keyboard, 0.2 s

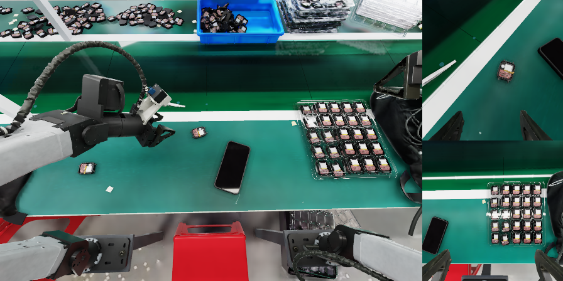R 350 250 218, -2 88 47, 100 2 1, 93. L -130 464 259, 59 71 39, 62 -8 -78, 64. Camera 562, 1 91 41, 100 -1 0

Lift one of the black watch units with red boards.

L> d21 f17 w6 i2 e5 l1 x1
